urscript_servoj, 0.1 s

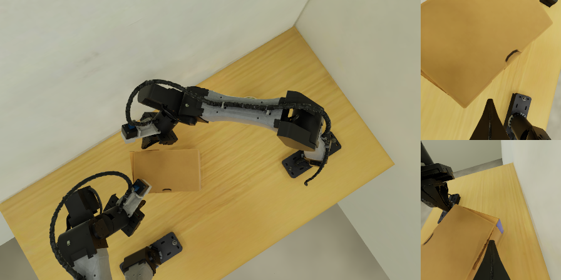R joints 43 118 92 -26 -44 -25, 291 124 161, -15 81 -57, 97 2 -23, 0. L joints -5 63 50 -74 27 63, 157 219 147, 1 -47 -88, -94 -31 16, 0. Camera 128 7 949, 10 -6 -99, -53 -85 0
servoj([0.7584, 2.0531, 1.6076, -0.4561, -0.7610, -0.4371]) # right
rq_move(255) # right
servoj([-0.0888, 1.1005, 0.8721, -1.2872, 0.4793, 1.1059]) # left
rq_move(255) # left

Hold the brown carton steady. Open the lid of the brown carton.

servoj([0.7787, 2.0557, 1.5653, -0.3809, -0.7407, -0.4032]) # right
servoj([-0.1137, 1.1405, 0.9035, -1.2275, 0.4727, 1.0576]) # left
